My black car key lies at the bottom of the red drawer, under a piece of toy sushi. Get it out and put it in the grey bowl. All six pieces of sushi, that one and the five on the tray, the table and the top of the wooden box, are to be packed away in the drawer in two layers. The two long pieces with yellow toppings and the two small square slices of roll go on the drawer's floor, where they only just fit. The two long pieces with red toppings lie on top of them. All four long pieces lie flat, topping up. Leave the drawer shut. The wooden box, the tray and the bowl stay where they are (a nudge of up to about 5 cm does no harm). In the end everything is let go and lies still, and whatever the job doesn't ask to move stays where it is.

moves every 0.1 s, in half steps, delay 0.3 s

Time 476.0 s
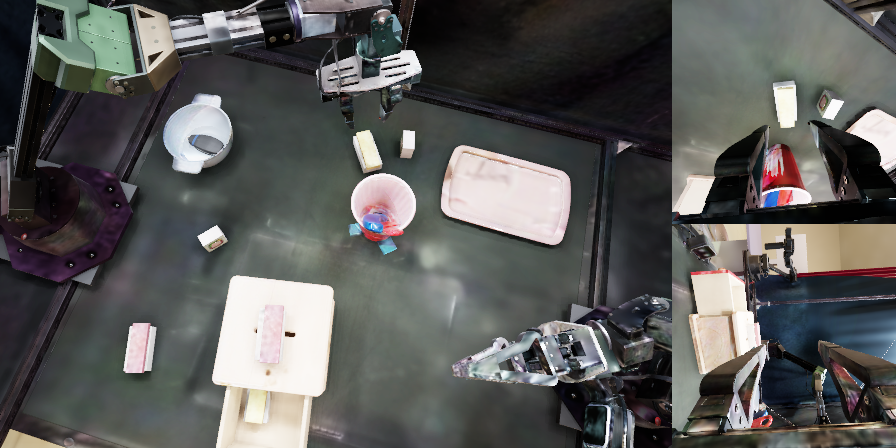C571 R530626253403501477498400500058 L513661354502600497597499522043

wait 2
L501516498
L501534498
L501556496
L498568494501498502500
L498560492
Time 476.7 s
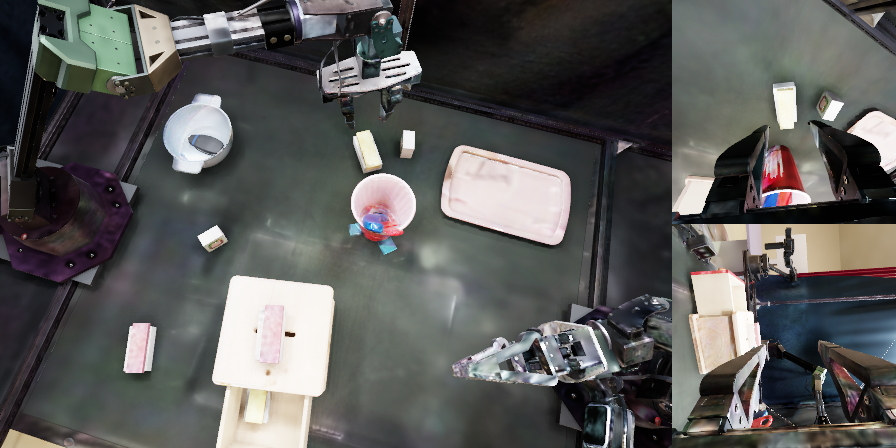C571 R530626253403501477498400500058 L513662355502600497597498523043

L496550493
L495542491
L495540491
L498528492
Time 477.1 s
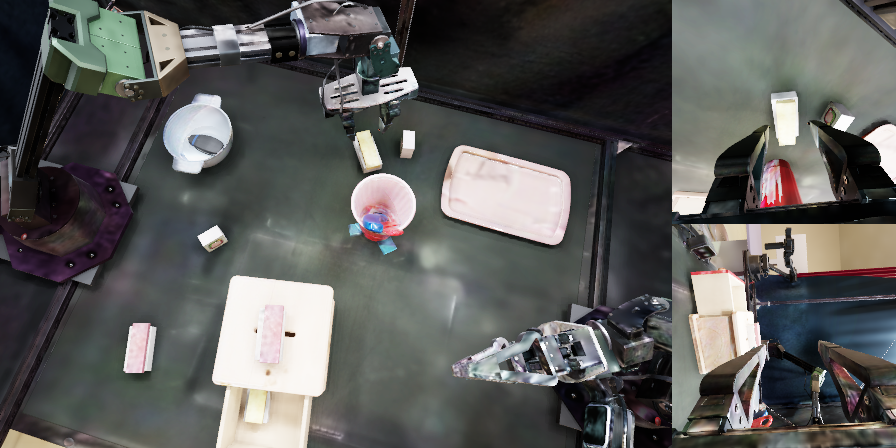C571 R530626253403501477498400500058 L514671355503600498597498524043

L498514492
L496508493
L498504492
L496504493
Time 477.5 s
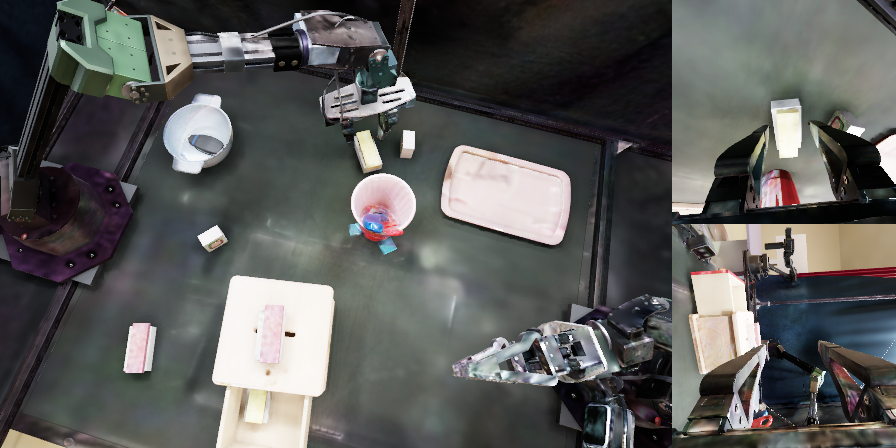C571 R530626253403501477498400500058 L514677355503600498597498524043

L496504493
L498502492
L501500496
hold
hold
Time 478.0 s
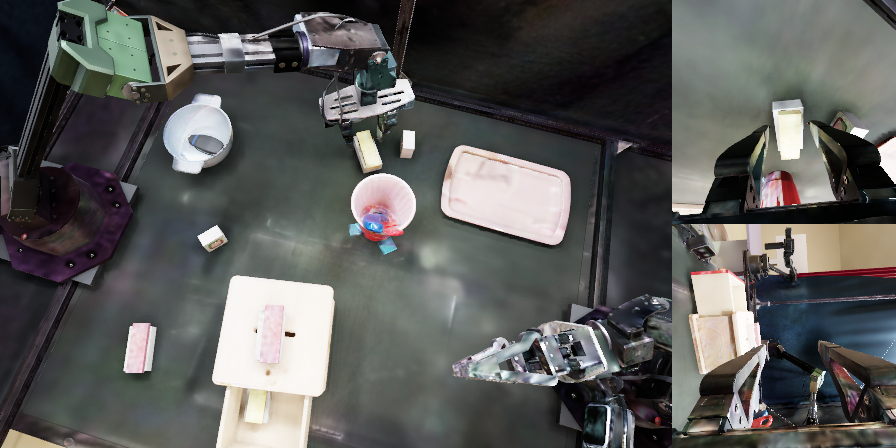C571 R530626253403501477498400500058 L513677354502600498597499524043

hold
hold
L500498500500500500469
L500500500500500500469
L500498500500500500482
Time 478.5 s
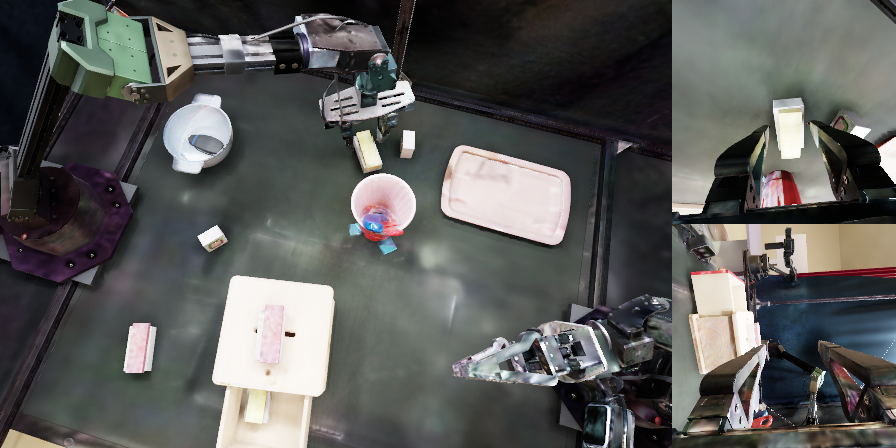C571 R530626253403501477498400500058 L513677354502600498597499524043

L500500500500500500489
L500500500500500500489
L500500500500500500489
hold
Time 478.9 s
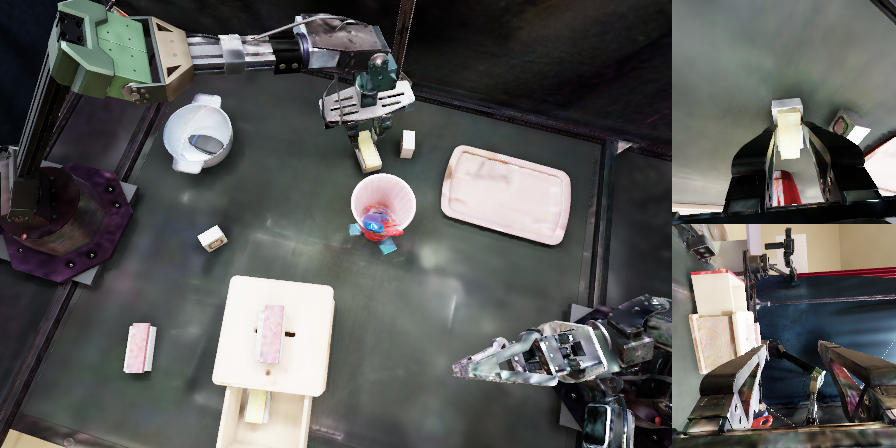C571 R530626253403501477498400500058 L513677354502600498597499524024

hold
L500480500
L500456500
L501420498499510498490
L505386496503520495490
L507350488505546490490
L504332478507570490490
L502324470507582488490
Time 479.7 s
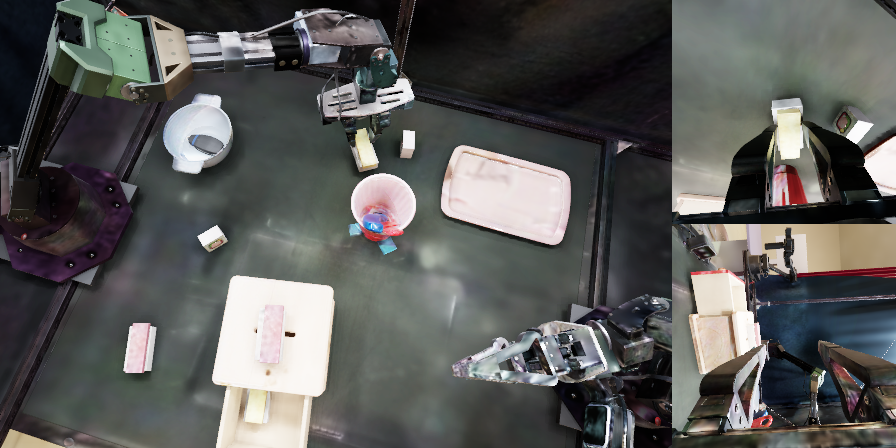C571 R530626253403501477498400500058 L512673353498600497598502521024

L497326470507586490490
L494340458507586490490
L487354450507584490490
L480382423507586490490
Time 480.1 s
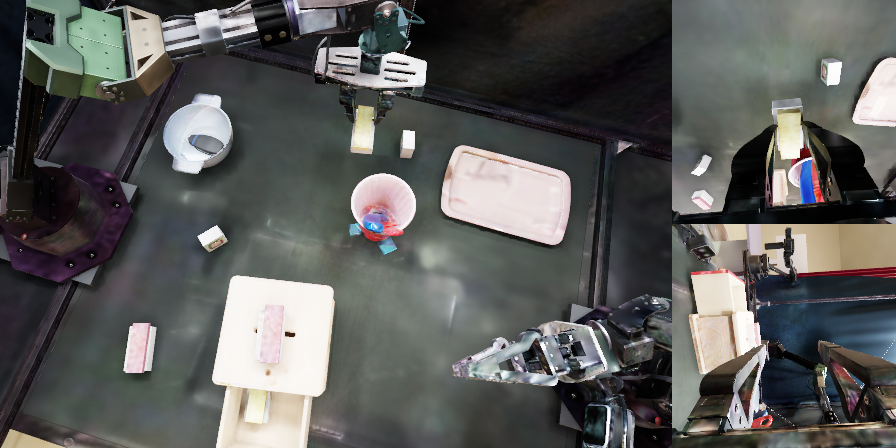C571 R530626253403501477498400500058 L511649348500600499597500477024

L474404403507588490490
L468436382509588489490
L462466367508588491490
L460482362508586493490
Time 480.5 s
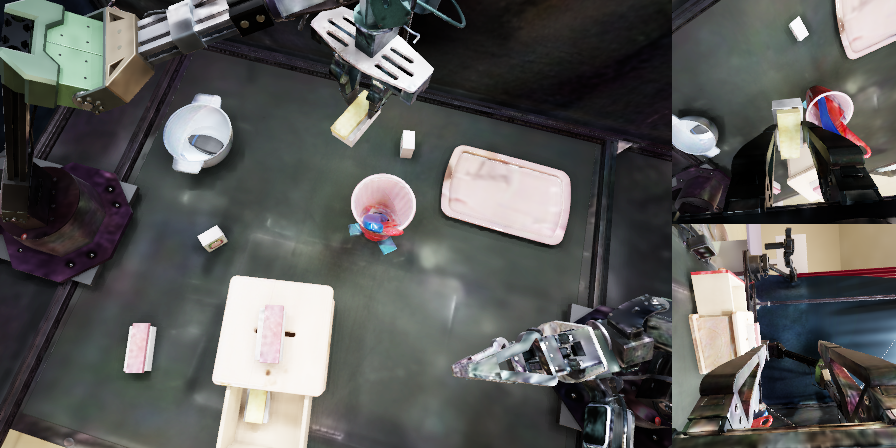C571 R530626253403501477498400500058 L508629337503600503571500430024

L459486360508586493490
L457488360508586493490
L457490358508588493490
L456490356510588493490
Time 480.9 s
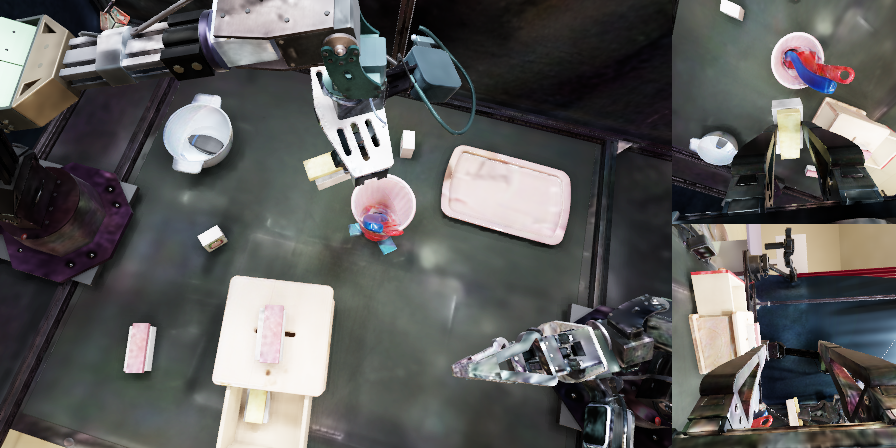C571 R530626253403501477498400500058 L501624312508600505523503403024

L456490356510588493490
L457490358510586493490
L459492360511586495490
L460490362510586493490
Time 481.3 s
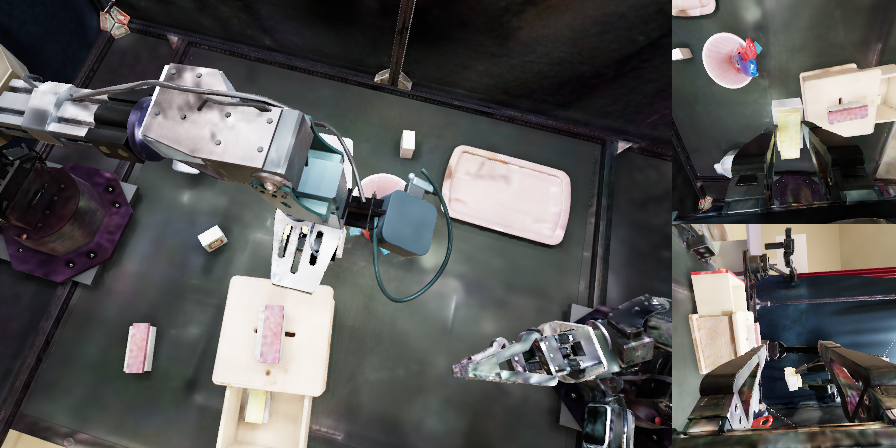C571 R530626253403501477498400500058 L492624287513599505468509406024

L463492359510586493490
L468512361510586493490
L472528367513588494490
L479562392513584494490
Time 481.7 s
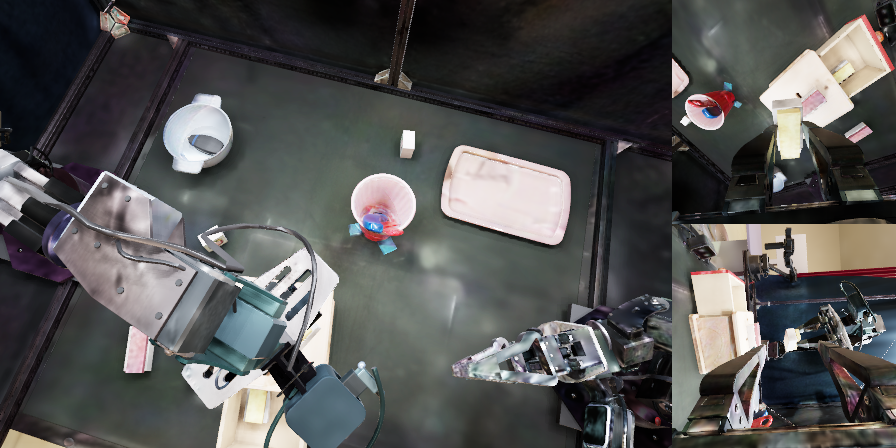C571 R530626253403501477498400500058 L482623262518598504424517437024

L485588411510580493490
L492594442507558496490
L496592464508538498490
L501576483504520499490
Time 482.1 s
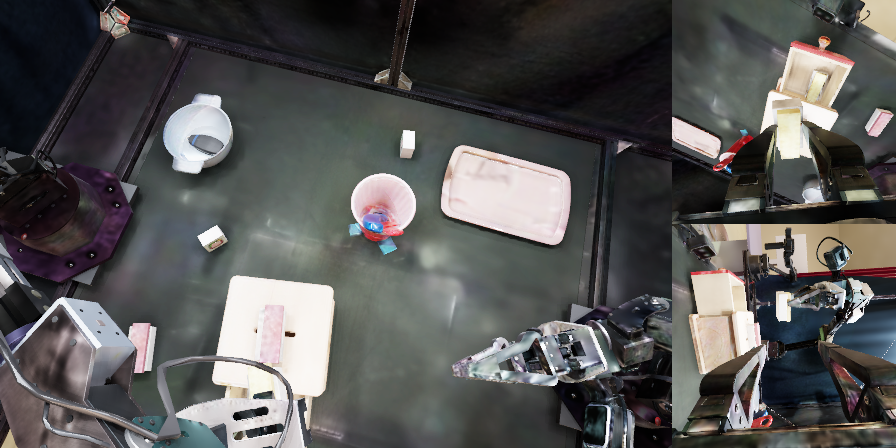C571 R530626253403501477498400500058 L476629241523597501403523488024

L502564493502510499490
L501540498
L501520498
L501510498
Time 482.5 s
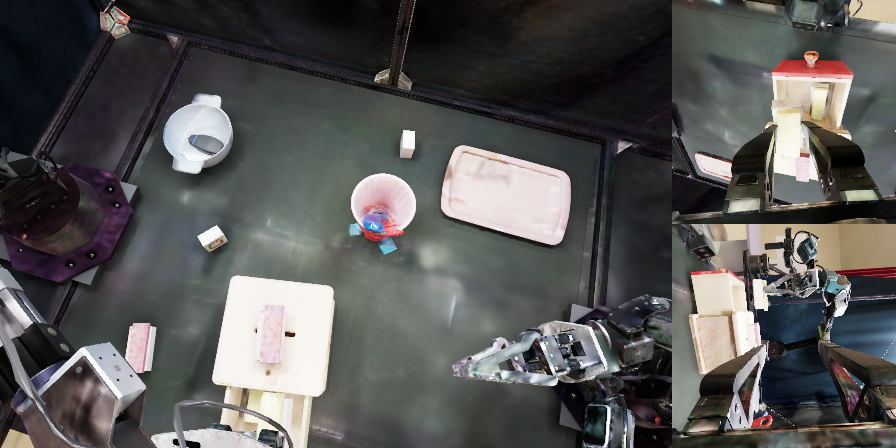C571 R530626253403501477498400500058 L475643235525597499404525511024

L501508498
L501508498
L501506498
L499506498
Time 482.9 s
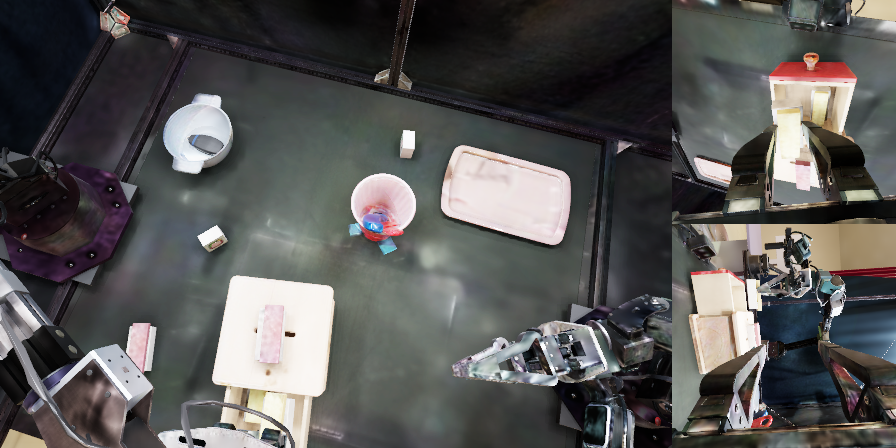C571 R530626253403501477498400500058 L475646235525597499404525512024

hold
hold
hold
hold
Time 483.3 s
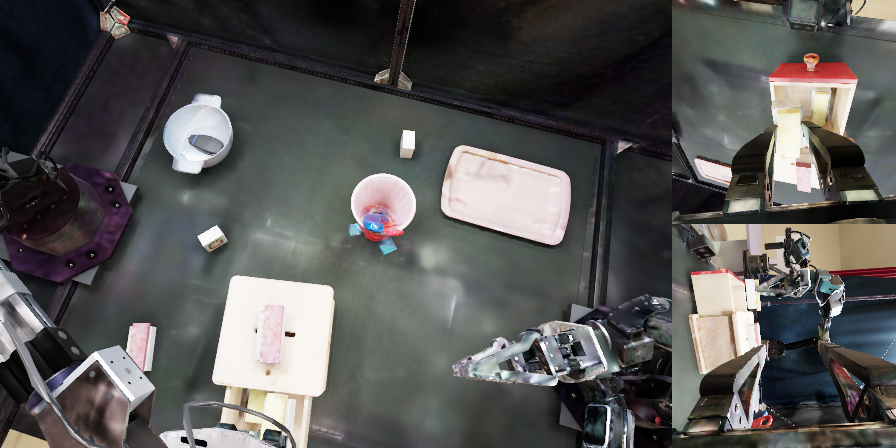C571 R530626253403501477498400500058 L475647235525597499404525512024

hold
L500520500
L500540500
L500558500
L500566500
L500568500502498501490
L501568502
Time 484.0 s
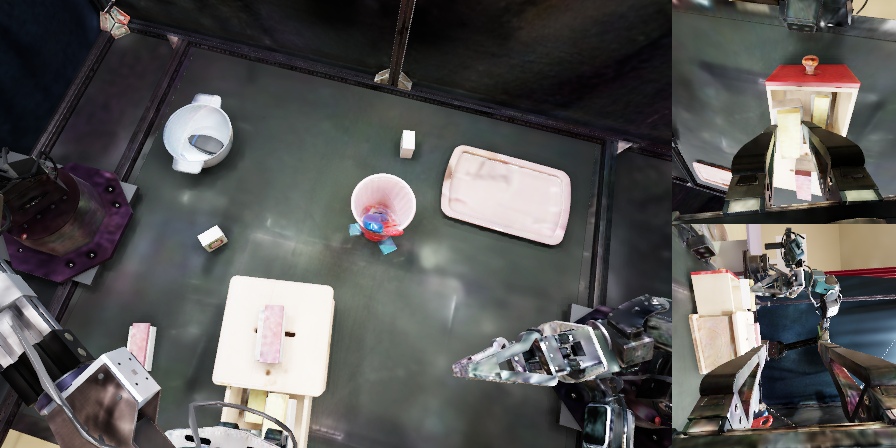C571 R530626253403501477498400500058 L475652235525597499404525513024

L502560514
L503550524
L508538533
L510530543
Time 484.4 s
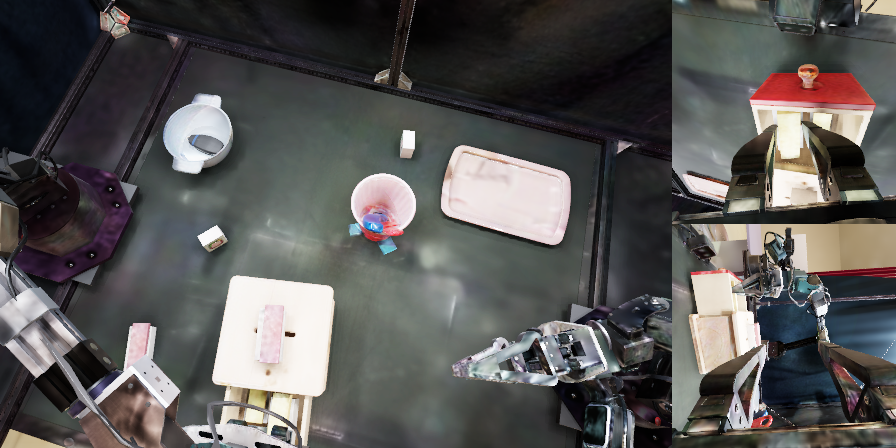C571 R530626253403501477498400500058 L475663235524597499404524514024

L513522536
L511516524
L508506514
L505502511
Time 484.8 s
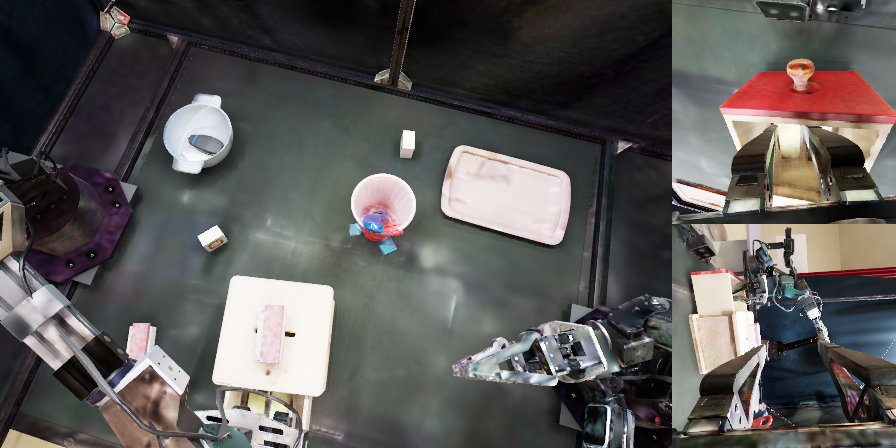C571 R530626253403501477498400500058 L474672239524597500404524514024

L505498511
L505500511
L505500511
L505498511
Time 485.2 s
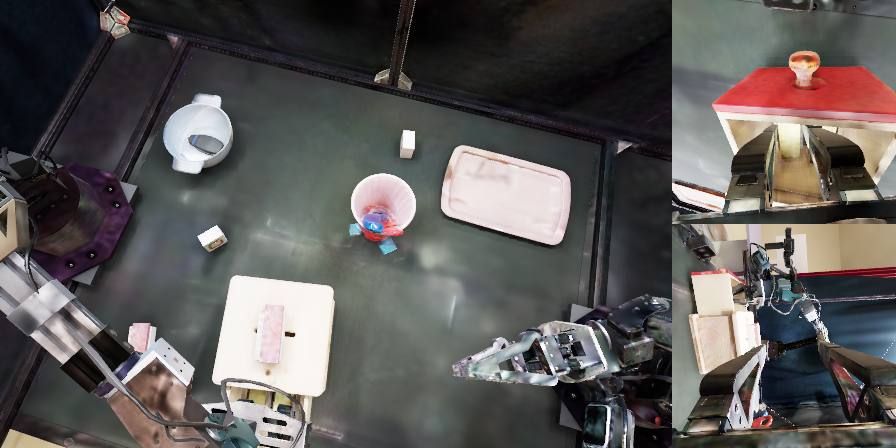C571 R530626253403501477498400500058 L475673240525597499404524514024

L504500507
L504500507
L504498505
L503498503
L503500503
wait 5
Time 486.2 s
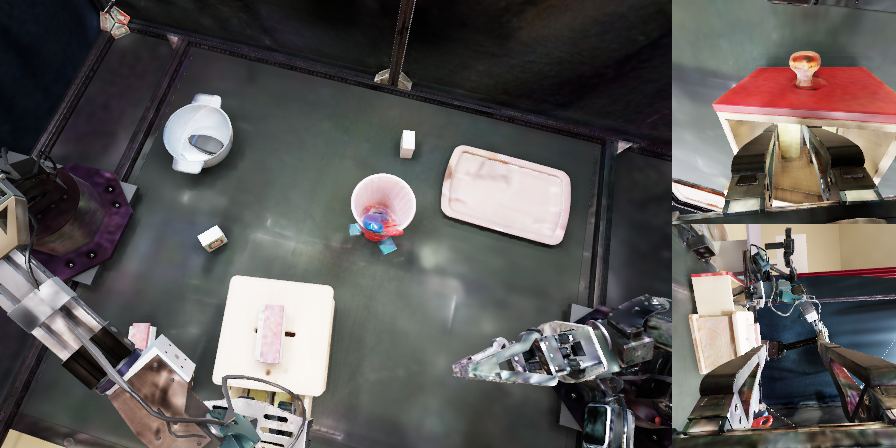C571 R530626253403501477498400500058 L475673241524597500404524513024

hold
L500494492496500499490
L499488484492500500490
L497488474486500502490
L495486462482502501490
L494484458484502501490
L495486460487502500490
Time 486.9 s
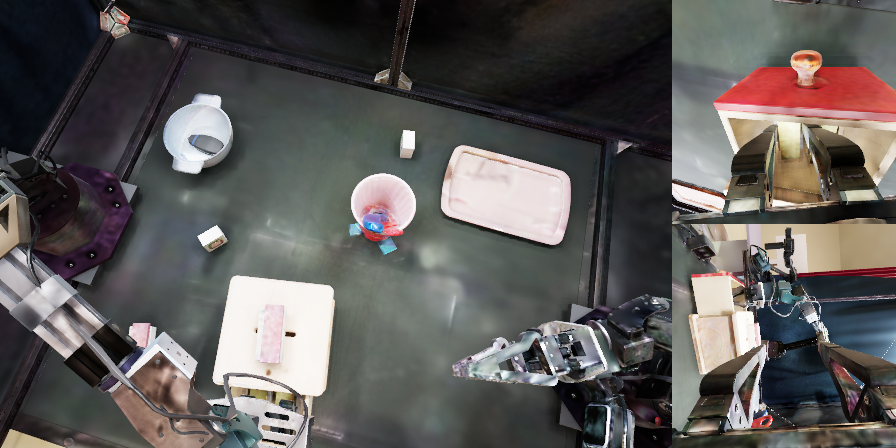C571 R530626253403501477498400500058 L476673241524597499404524512024

L493486462491502498490
L494486458493504498490
L495486462495504497490
L492488465495504497490
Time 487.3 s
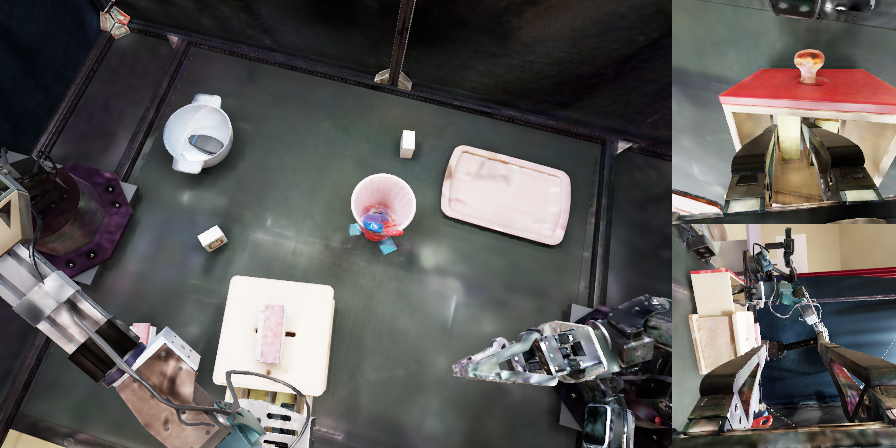C571 R530626253403501477498400500058 L476673239522597493403523510024

L492494479501504498490
L493496492505504496490
L494498500508504498490
L492498502508502498490
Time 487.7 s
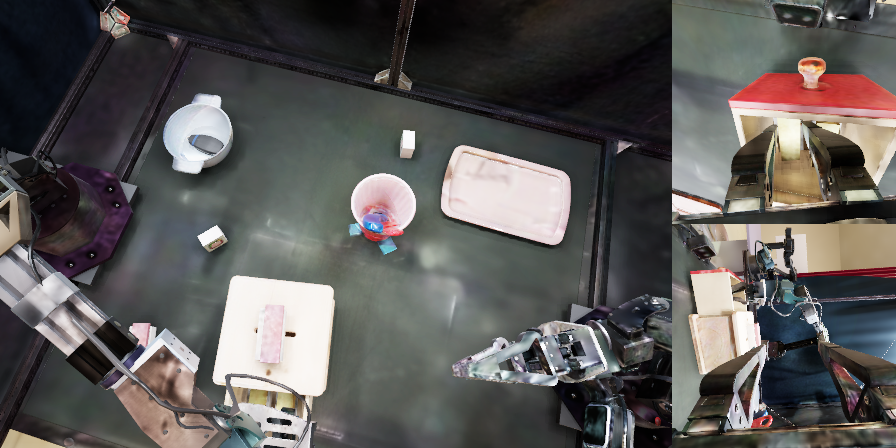C571 R530626253403501477498400500058 L476672237523597492403524509024

L492500507510502499490
L492500509510502499490
L491506505506502500490
L491510498
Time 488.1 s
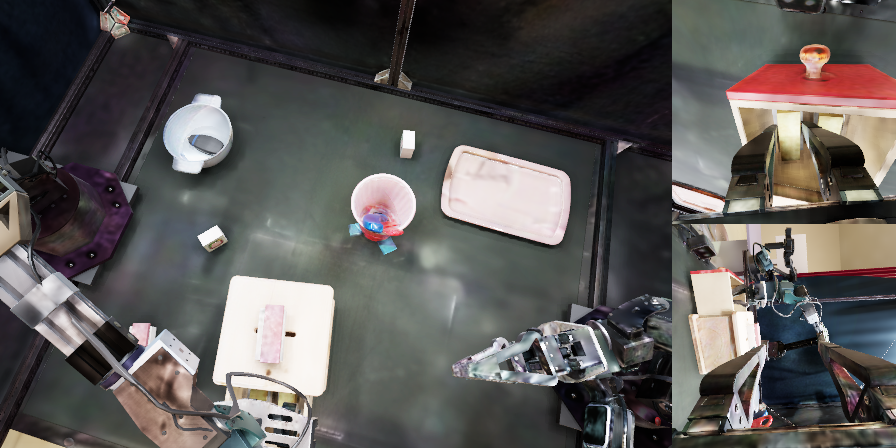C571 R530626253403501477498400500058 L477672240524597497404525511024

L492508494
L491504492
L491504492
L493502490
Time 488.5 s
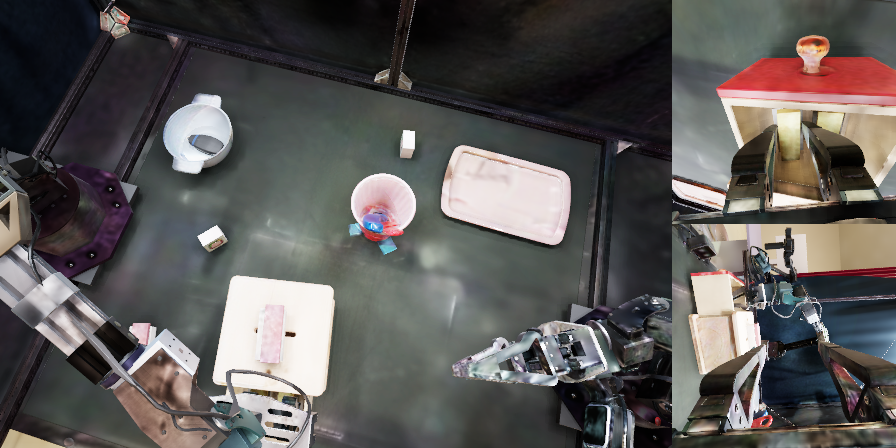C571 R530626253403501477498400500058 L477672242525597500404524512024

L495500489
L495500489
L493502492
L493502492
L496502493
L496500493
L496500495
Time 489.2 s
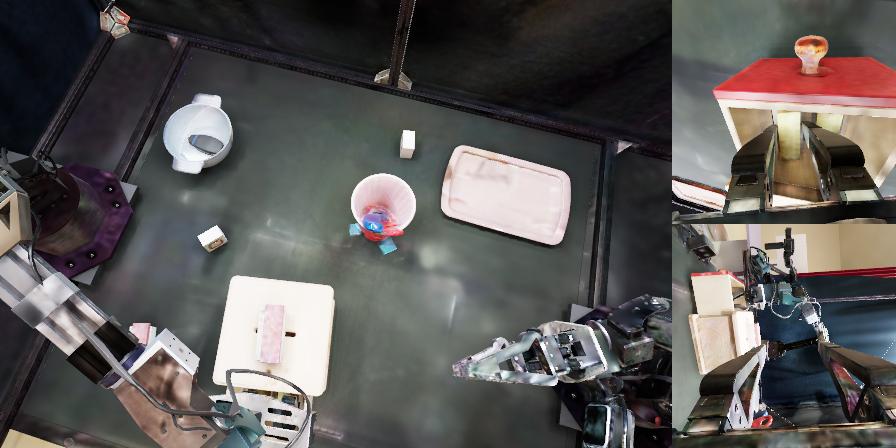C571 R530626253403501477498400500058 L476673243524597500404524512024

L496502495
L496502495
L496500495
L497500497
L497500497
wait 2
L499500498500502500514
L499500498500502500506
hold
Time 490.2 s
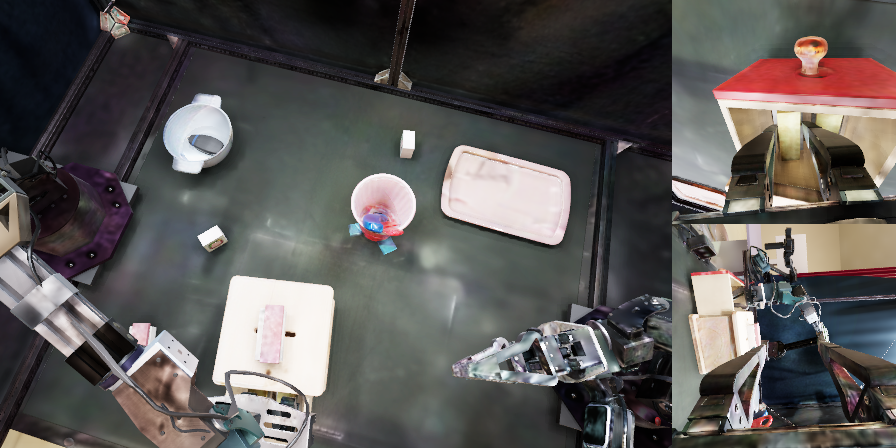C571 R530626253403501477498400500058 L476673242525597500404524512024

hold
L503500503
L503498503
L503500503
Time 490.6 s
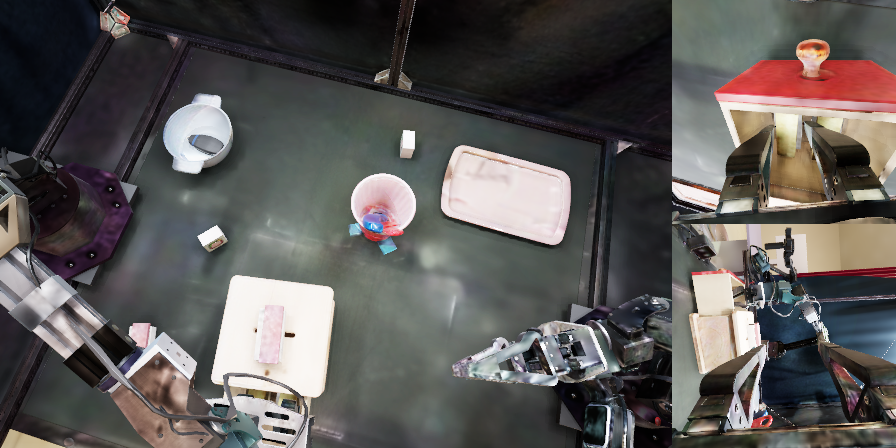C571 R530626253403501477498400500058 L476673241524597500404524513030

L499482504
L494468502
L492442500500498508500
L491418496500498515500
L491392496498498523500
L492378502499496532500
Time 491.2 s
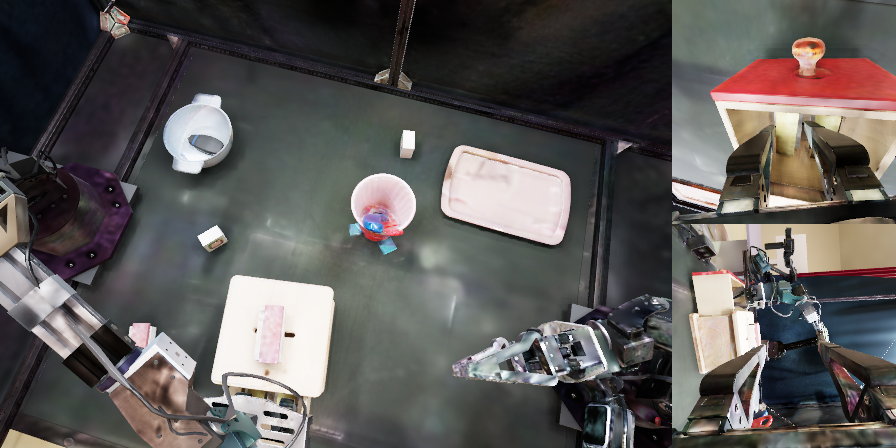C571 R530626253403501477498400500058 L474672242522597502403522513030

L485374535493486525523
L476386567489480520523
L469390594484474509512
L457396610480472504500
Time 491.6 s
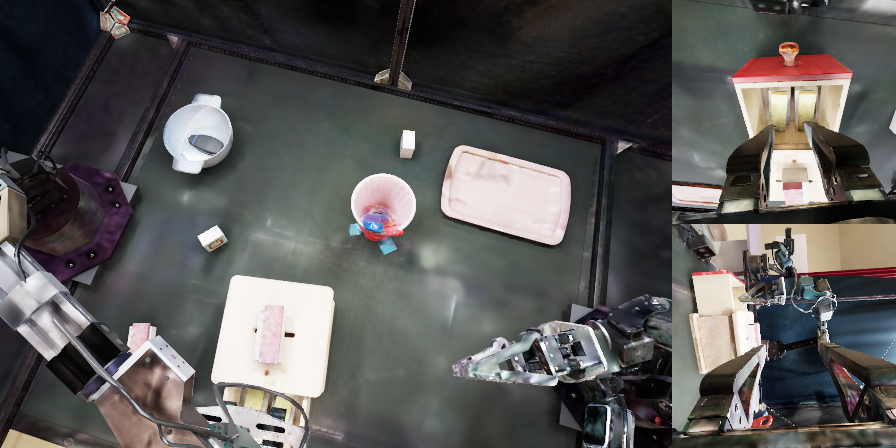C571 R530626253403501477498400500058 L470656241506600503401505514035

L447422626482468501500
L441446634481466499500
L438472639481466499500
L438490639483468499500
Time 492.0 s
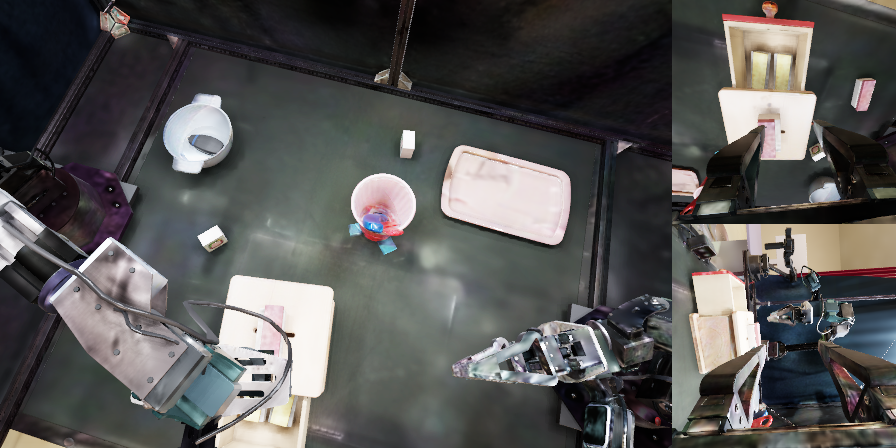C571 R530626253403501477498400500058 L464639257499600495400499500052

L438504639484468496500
L436512637484466496500
L438536630484466494500
L441558626484464494500
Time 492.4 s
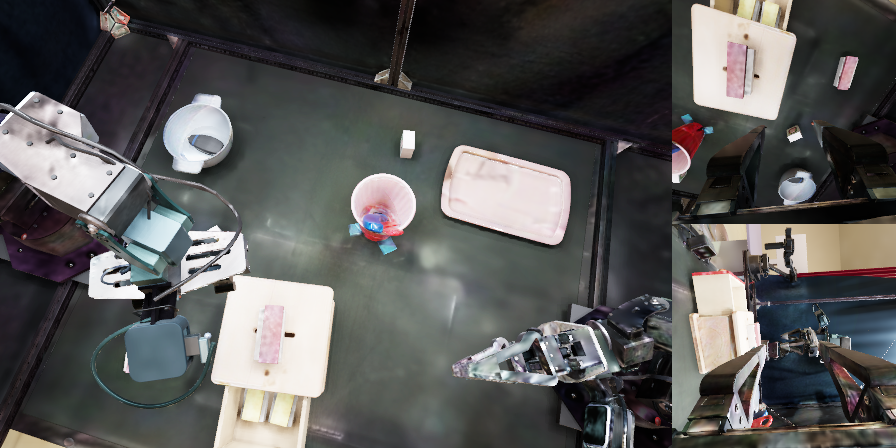C571 R530626253403501477498400500058 L453633280502599484402499482052

L449580613486464496500
L452590601488464495500
L466588570491472496500
L478582546493478498500
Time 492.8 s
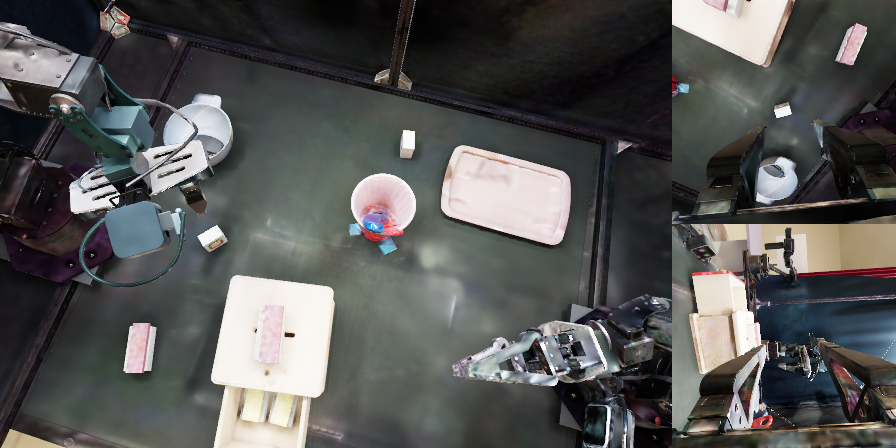C571 R530626253403501477498400500058 L443639303511597477407502463052

L488570516494488502500
L497560503497492503500
L497542497497496503500
L498526499
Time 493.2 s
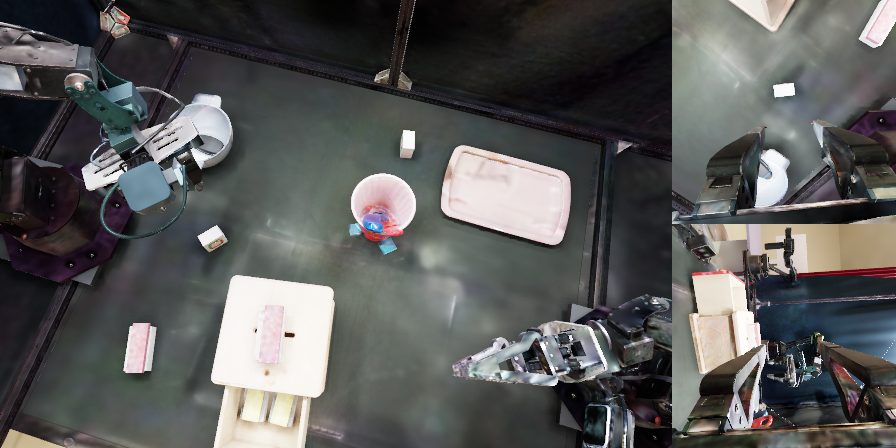C571 R530626253403501477498400500058 L438653315518595475413504450052

L496516499497498505500
L494512500497498505500
L494512500497498505500
L494512500497498505500
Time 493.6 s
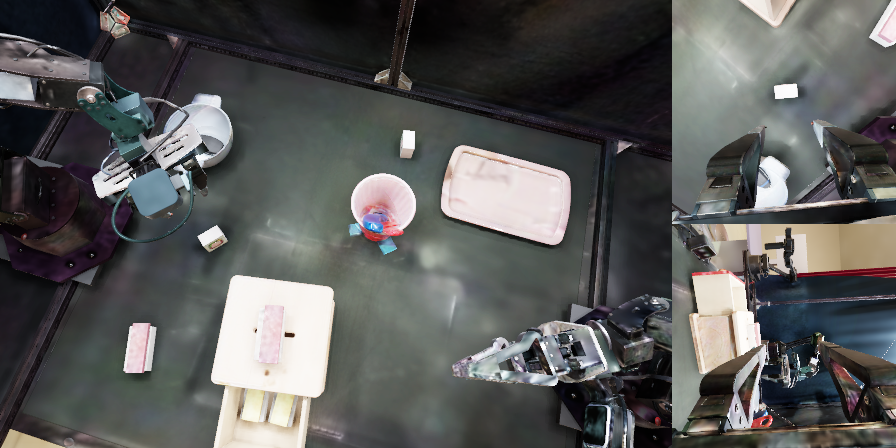C571 R530626253403501477498400500058 L439658315520595475414504449052

L494510502
L499506502
hold
hold
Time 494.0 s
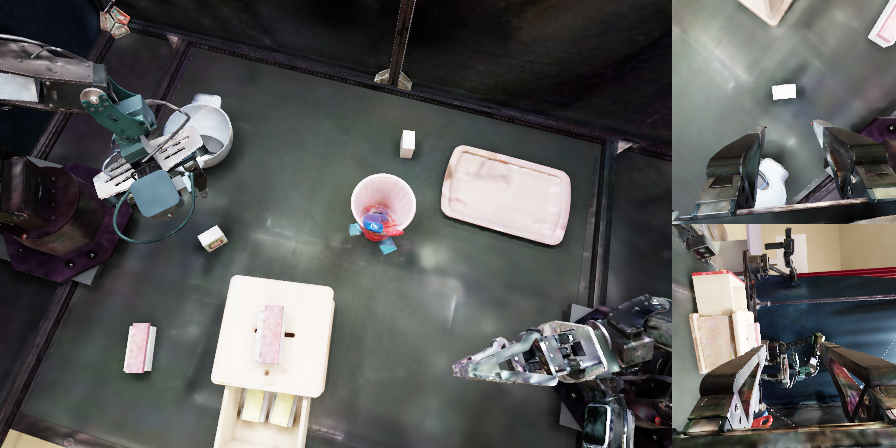C571 R530626253403501477498400500058 L438659315518595474414503449052

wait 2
L505516490
L515532481500498500500
L519550472
L522558467500498500500
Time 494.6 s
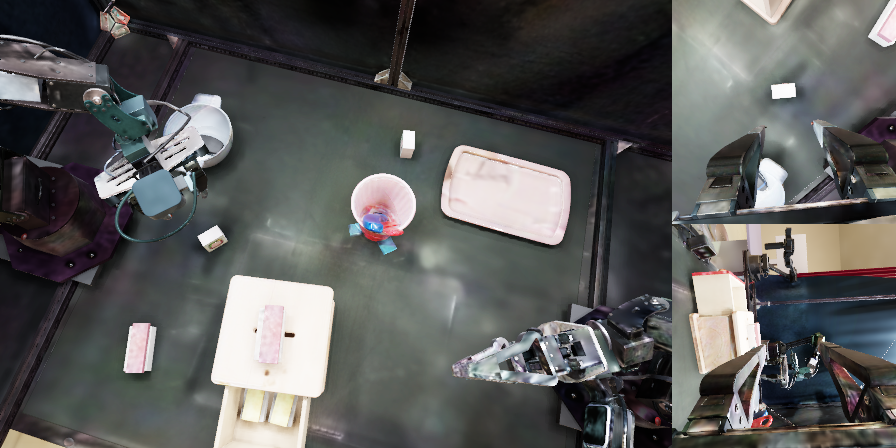C571 R530626253403501477498400500058 L438660315518595474415502448052

L517552472
L512544478
L510536483
L508534483
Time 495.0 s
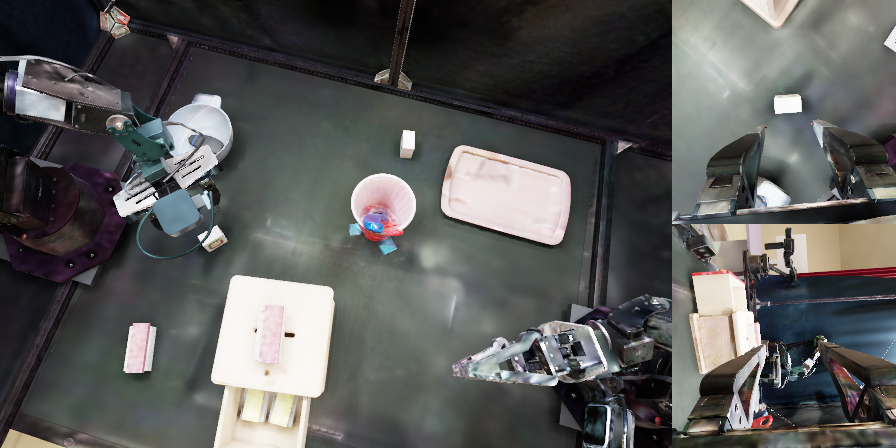C571 R530626253403501477498400500058 L441668312518595474415502447052

L504520486
L500508492
L498502494
L498502494
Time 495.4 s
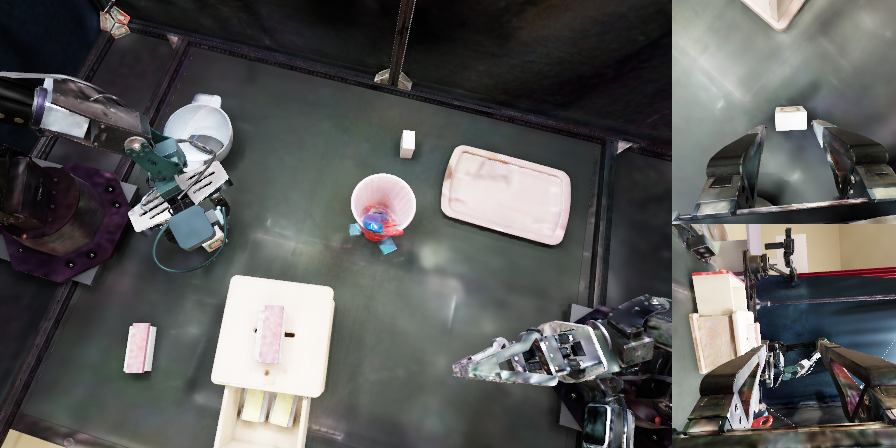C571 R530626253403501477498400500058 L443675309519595474416501446052

L499500496
L498498494
L499498496
hold
